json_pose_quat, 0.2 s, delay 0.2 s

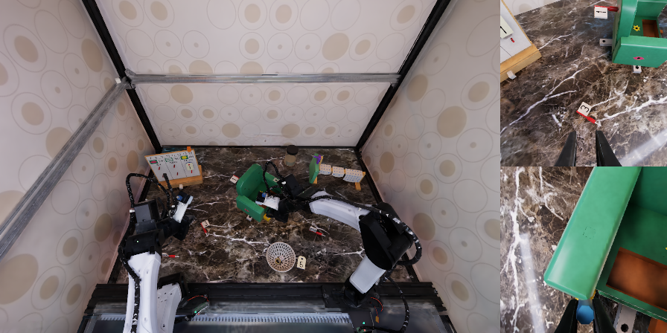R 292 -25 73, 15 53 -83, 97 -25 2, 13. L 223 277 179, 65 -35 -67, -48 -88 -1, 20. Camera -123 63 884, 64 -1 -77, -1 -100 1
{"right": {"position": [0.292, -0.025, 0.073], "rotation": [0.172, -0.754, -0.589, -0.233], "gripper": 0.013}, "left": {"position": [0.223, 0.277, 0.179], "rotation": [0.095, 0.885, -0.230, 0.394], "gripper": 0.020}}

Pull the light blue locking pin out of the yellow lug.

{"right": {"position": [0.291, 0.015, 0.070], "rotation": [0.157, -0.809, -0.507, -0.252], "gripper": 0.000}, "left": {"rotation": [0.096, 0.885, -0.230, 0.393]}}
